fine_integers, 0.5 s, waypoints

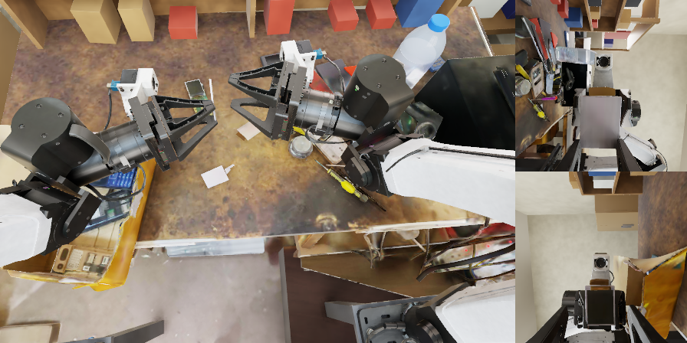R 356 -36 212, 35 94 -1, -2 0 -100, 57. L 325 12 210, 34 -94 -2, 3 -1 100, 35. Camera 86 -17 590, 36 -8 -93, -11 -99 4
35630,-3604,21240,-15600,2954,-2642,5727,32457,1178,21005,15710,2985,2525,3467

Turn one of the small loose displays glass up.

35129,-309,20933,-15589,2936,-2630,5758,32516,1147,20971,15678,2950,2558,3166
